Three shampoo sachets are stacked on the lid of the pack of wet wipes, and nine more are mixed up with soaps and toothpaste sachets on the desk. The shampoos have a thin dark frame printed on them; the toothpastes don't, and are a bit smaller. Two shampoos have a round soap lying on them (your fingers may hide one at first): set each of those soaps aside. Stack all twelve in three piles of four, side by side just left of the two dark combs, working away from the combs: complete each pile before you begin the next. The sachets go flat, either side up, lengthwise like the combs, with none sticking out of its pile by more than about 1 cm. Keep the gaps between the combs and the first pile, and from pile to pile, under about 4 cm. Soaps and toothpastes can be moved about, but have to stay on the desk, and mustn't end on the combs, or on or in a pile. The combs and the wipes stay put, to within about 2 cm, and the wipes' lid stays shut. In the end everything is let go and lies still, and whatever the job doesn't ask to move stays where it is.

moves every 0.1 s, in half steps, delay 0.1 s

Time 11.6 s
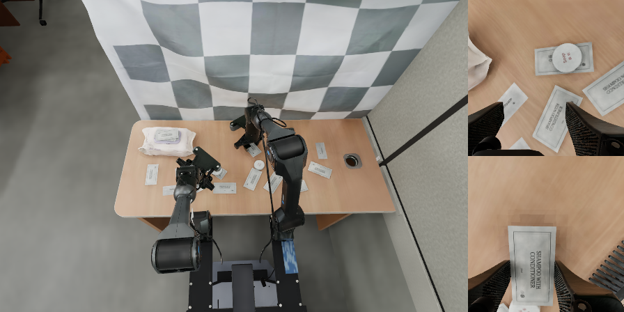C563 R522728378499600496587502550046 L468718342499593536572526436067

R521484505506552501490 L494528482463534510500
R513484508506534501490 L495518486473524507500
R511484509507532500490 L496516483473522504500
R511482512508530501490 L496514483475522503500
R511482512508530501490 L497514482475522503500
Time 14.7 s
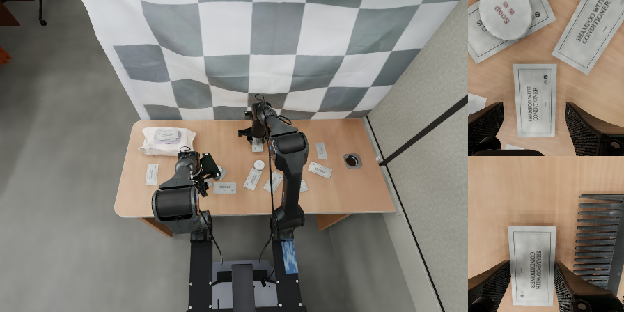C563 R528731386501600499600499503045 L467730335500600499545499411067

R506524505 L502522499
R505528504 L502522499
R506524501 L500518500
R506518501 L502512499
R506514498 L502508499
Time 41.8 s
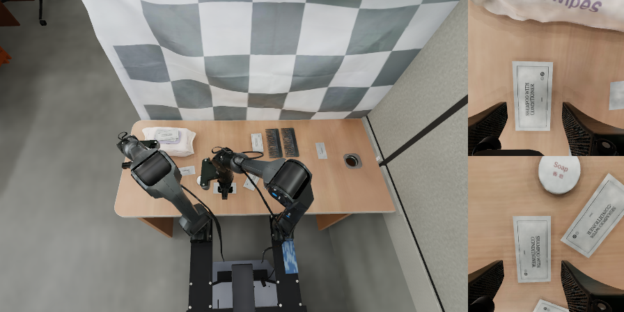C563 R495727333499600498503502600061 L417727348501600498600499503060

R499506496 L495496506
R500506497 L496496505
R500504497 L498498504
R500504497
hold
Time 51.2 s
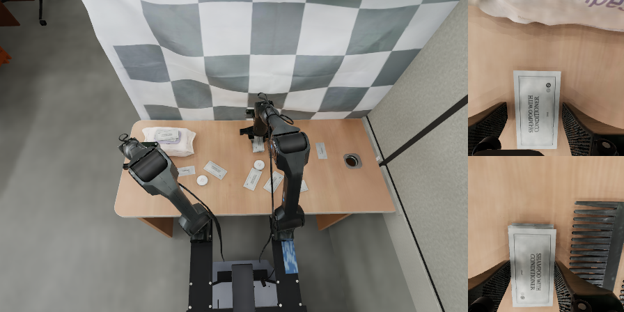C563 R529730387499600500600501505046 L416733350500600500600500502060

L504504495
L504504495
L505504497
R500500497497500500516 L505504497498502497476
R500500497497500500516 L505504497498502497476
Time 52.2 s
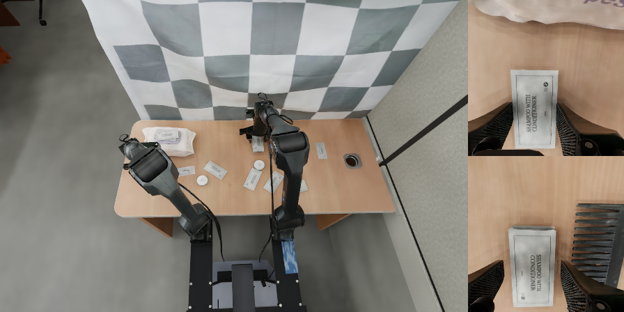C563 R529730388498600501600502505060 L416733349500600500600500501046

R510460483500516500500 L516456498
R518456470500526500500 L538442502
R525462460500534500500 L556434506
R530476452497536500500 L570436512
R522490462497526500500 L553454509
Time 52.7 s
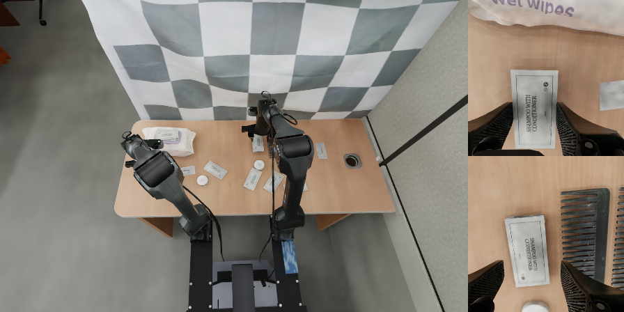C563 R531724384498600501600502493060 L422726349500600500600500501046

R522494462497526500500 L556460509
R524496458500528500500 L565462512
R530498452500532500500 L579458515
R523498464500524500500 L557466511
R521500468502526499500 L558466513
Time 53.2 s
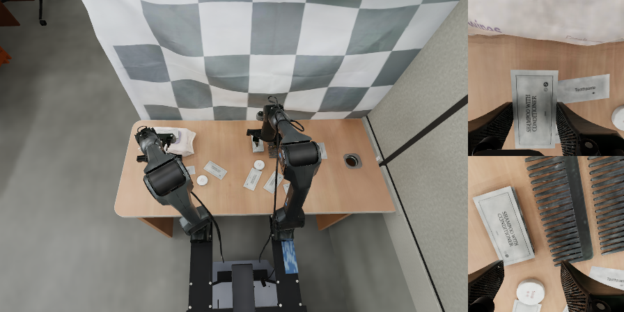C563 R537723375499600498596501473060 L436718352500600499600500500046

R523498467503528500500 L566466514502496499490
R527500459503534500500 L580462519
R522500469503524500500 L558470513
R522500469503526498500 L560472516
R524500465503528498500 L568472520
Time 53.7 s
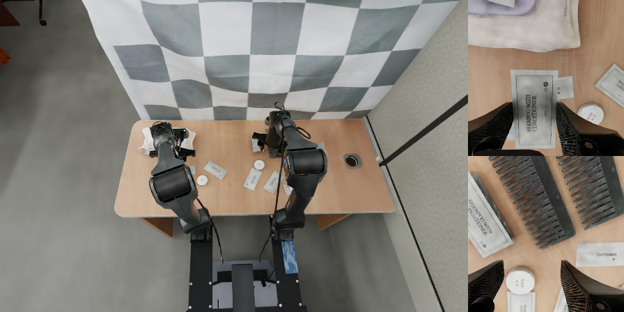C563 R541722368499600499590501457060 L448715354500600499600500501046

R527500459502532499500 L582470525
R532500455502534499500 L585478530
R533500454502534499500 L586484534504494499490
R532500455503534498500 L582490535504494499490
R532502455503534498500 L580498536504494499490
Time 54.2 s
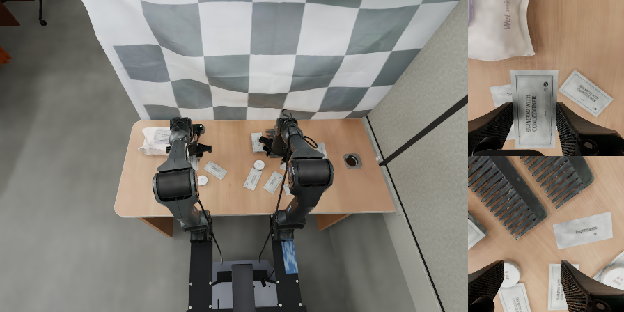C563 R546722360499600498580500440060 L464713357500600498600500501046

R533502454503534498500 L582504540
R533502457503532498500 L578506540
R535502456503534498500 L580508546504496499490
R535502453502534496500 L579510549506496498490
R533502457500532497500 L574508548506496498490
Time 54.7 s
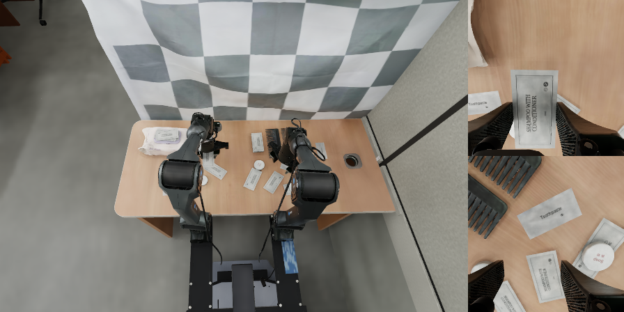C563 R552721350498600500562501421060 L481717363499600496600501502046

R532504455500532497500 L575508550506496498490
R535508453500532497500 L579508552506496498490
R530508456500528497500 L571506548506498498490
R530512459500528497500 L568506547506498498490
R528514463502526496500 L563504543506498498490
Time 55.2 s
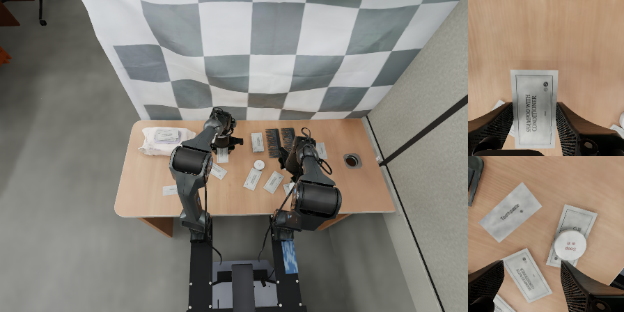C563 R557722342498600499544500410060 L494721370499600496600501502046

R526516464502524496500 L559502541506496498490
R522514472502520496500 L549500534506496498490
R518512477502516496500 L539498531506496498490
R516512481502514496500 L535496529506498498490
R514512482500512497500 L531494527506498498490
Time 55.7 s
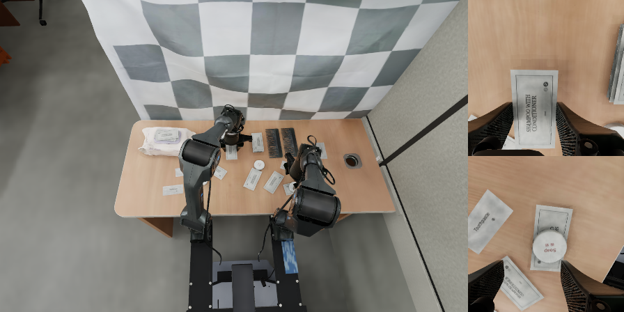C563 R560724337499600500531500405060 L501724374499600497600501503046

R513510483500510497500 L530492525505498497490
R513510483500510497500 L526492523505498497490
R511510485500510497500 L525492521
R511510485499510496500 L526492519
R511510487499508496500 L526492519
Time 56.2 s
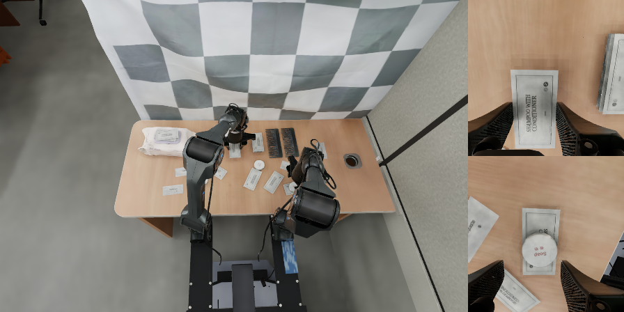C563 R562725335498600500524500403060 L505725377499600497600501503046

R509508489502504496500 L520490515
R507504493 L515488514
R505504494 L513488511
R504504495 L511486509
R504504495 L511486509
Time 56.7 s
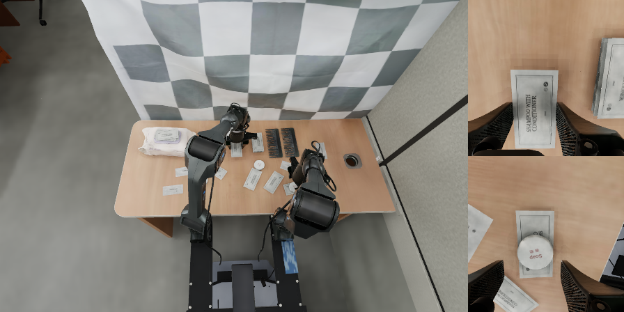C563 R563726334499600500521501402060 L506726378499600498600501503046

R503502498 L511486509
L509490506
L505494504
hold
hold
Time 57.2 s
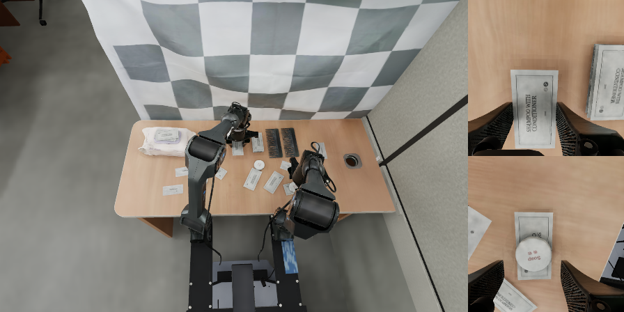C563 R563726333500600501522501402060 L507725380500600500600500503046

hold
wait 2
R503508500 L509510513
R504514502 L517518524
R507518503 L523524528
R507518503 L519524523
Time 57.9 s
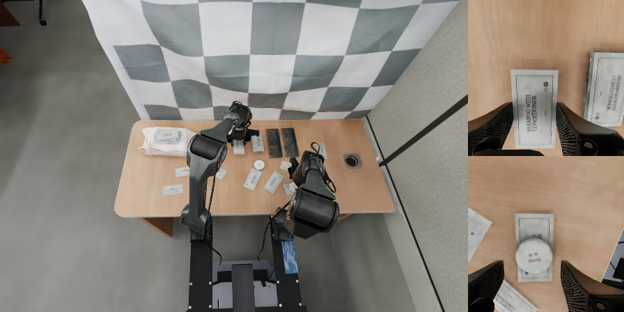C563 R564727334501600502521501402060 L509726382500600500600500504046

R506516501 L517520520
R504512499 L513516518502502499490
R502514499 L508516511
R502514499 L506516508
R502516499 L506518505
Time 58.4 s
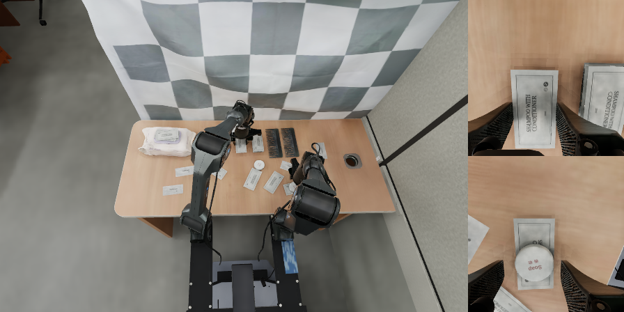C563 R565730334501600502521502402060 L511730385499600499600501503046

R502516499 L507520507
R500514497 L506518508
R499510498 L505512507
R499508498 L503508505
R499506498 L502506503
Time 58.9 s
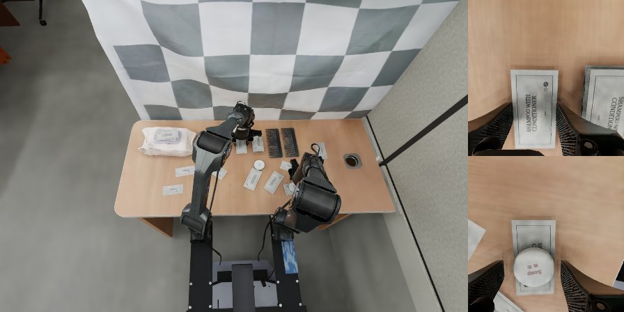C563 R565731334501600502521502402060 L512732385499600499600501503046

R500506497 L502506503
R500504497 L502506503
R499504498 L501506502
L502504499
hold
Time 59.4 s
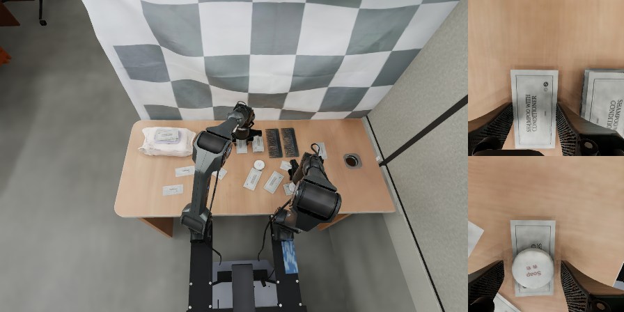C563 R565732334500600501521501402060 L512732386500600500600500503046

hold
hold
hold
R500500500500500500476 L500500500498500501516
R500500500499500498476 L500500500498500501516
R500500500500500500487 L500500500500500500511
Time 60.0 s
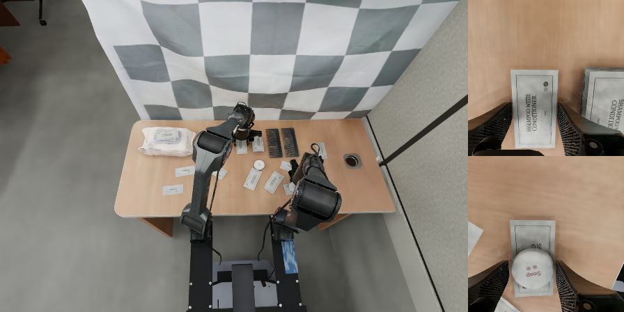C563 R565732334500600501521501402046 L512733386500600500600500503054

R500500500500502500495
R500500500498502501495
R500500500498502501495
R504482502500500500505 L495476496500492500500
R510462503 L491452491500484500500
R535454512 L477440475500468500500
R559452517 L462434461500456500500
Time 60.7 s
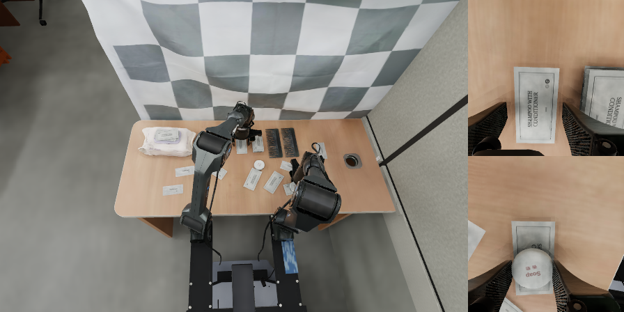C563 R566730334501600500522500402042 L512730385500600500600500507060

R574466521 L446452445499450498500
R577480521 L435474433497446500500
R570494519 L431490431497446500500
R563500516 L432494433499444498500
R554502513 L437496439503446498500
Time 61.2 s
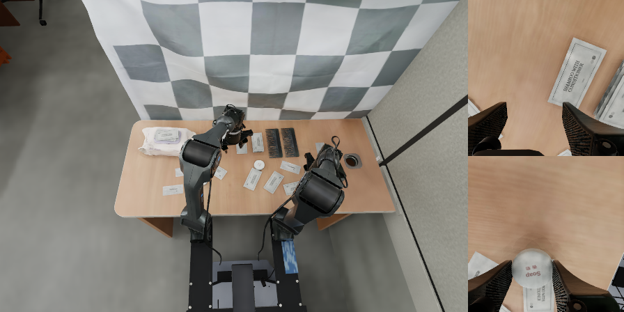C563 R581726339500600501521501402042 L500722371499600497591502542060

R547504513499500498500 L438496441503446498500
R531500510 L459498463503462498500
R524500510 L464502467503466498500
R520498508 L466506470504468499500
R520498508 L464508467504468499500
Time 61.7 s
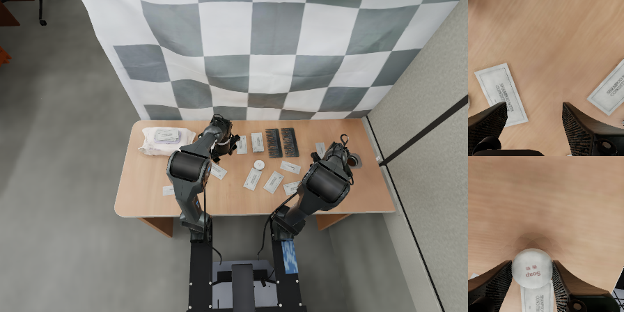C563 R586728340499600499521499402042 L491723362500600498576501565060

R517496507 L474506477503476498500
R515494507 L478506483504480499500
R513494508 L481508487503482500500
R513494508 L481508487502482499500
R513492508 L481508487502484499500
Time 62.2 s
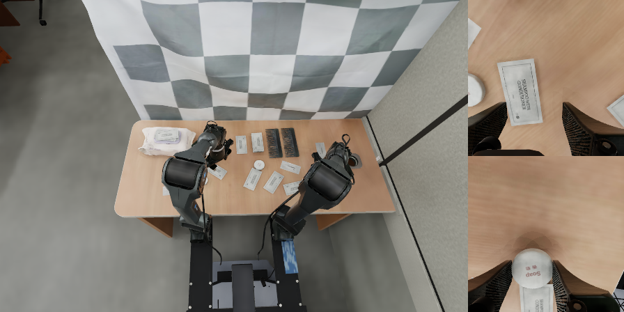C563 R587728340499600498521499402042 L487725357501600498567501575060

R513492508 L482506488503484500500
R509494506 L485506489503486500500
R507498503 L486506490503486500500
L484506492503488500500
L487502495503490500500
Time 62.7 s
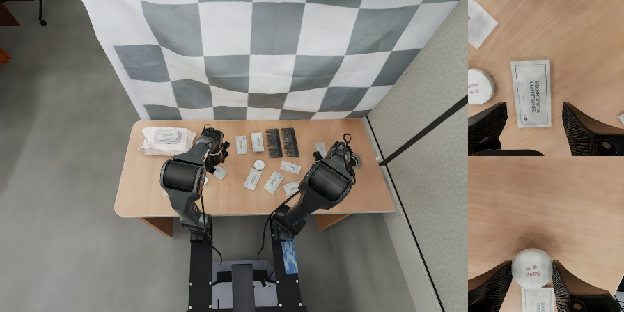C563 R588728340500600500521500402042 L485726355501600498560501580060

L492500499503494500500
L494498502
L494498502
L494498502
L494498502
L496498501
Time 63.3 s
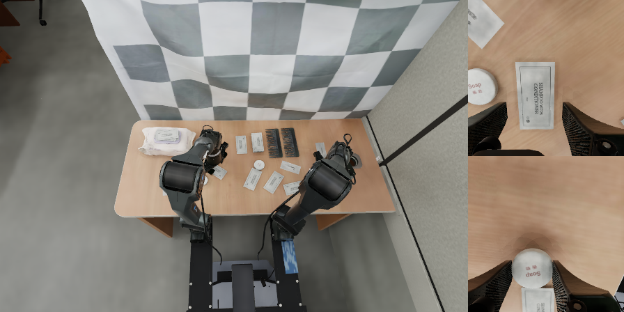C563 R588728341500600500521500402042 L484726354501600499559500581060

hold
hold
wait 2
R500508500 L497512500
R500516500 L497520500
R500520500 L499526498
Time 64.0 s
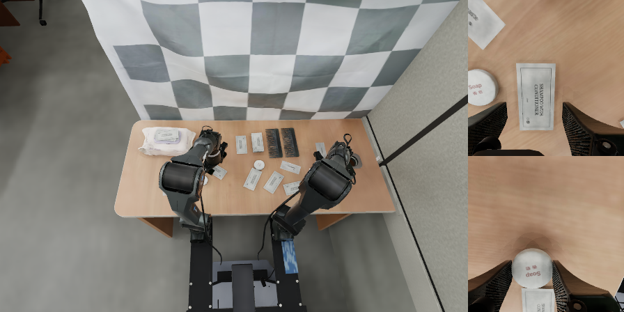C563 R589728341500600500521500402042 L484727354501600500558499582060

R498520497 L500526500
R493516493 L500520500
R491516491 L499518498
R491518491 L499520498
R491520491 L499522498
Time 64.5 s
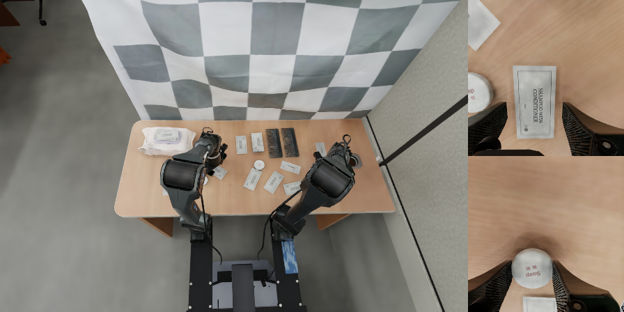C563 R589731342501600501521501402042 L484730355501600501558499582060

R491518491 L499522498
R493514490 L499516498
R494510492 L499512498
R493508490 L500508497
R491506491 L500506497
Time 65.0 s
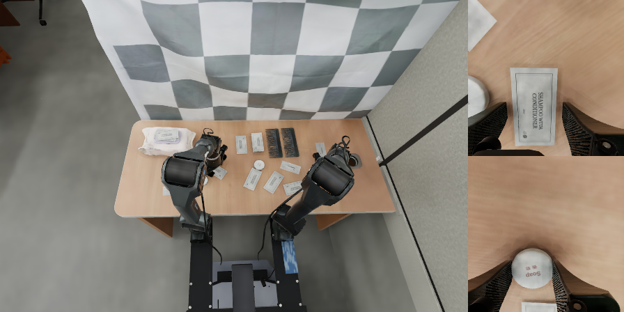C563 R589732342501600501521501402042 L483732355501600501558499582060

R491506491 L499506496
R491506491 L498506497
R493504493 L499506498
R495502496 L500504497
hold
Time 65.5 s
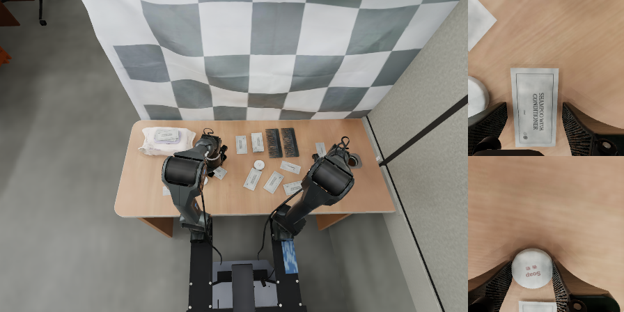C563 R589733341500600500521500402042 L483733354501600500558499582060

hold
hold
R500500500500500500520 L499502498500500500476
R500500500500500500520 L499502498500500500476
R500500500500500500512 L499502498499500498487
L499502498499500498490
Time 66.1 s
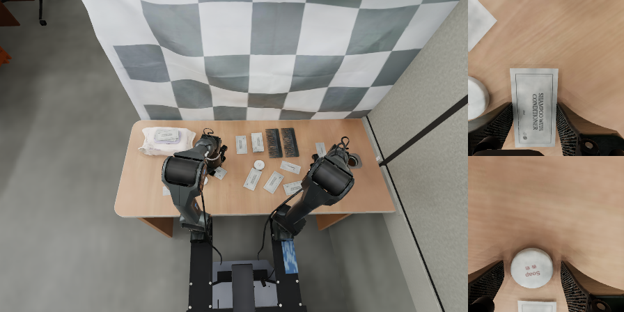C563 R588733340500600500522500402061 L483733354501600500558499582046

L502502499500500500490
L502502499500500500490
R496480498 L504480502500508500490
R492462499 L506460505500516500490
R467452492 L518446519500532500490
R445450488 L530438532500544500490
R430464484 L543448543502552499490
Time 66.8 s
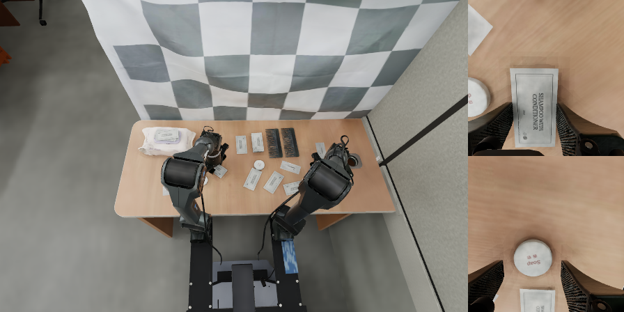C563 R586728340502600501522501402061 L484729356501600500565499576046

R421482475 L547460545500554500490
R425496475498502504500 L553476546500554500490
R433504479 L553486546498552501490
R444506484 L554492548497552500490
R452508488 L555494549497552500490
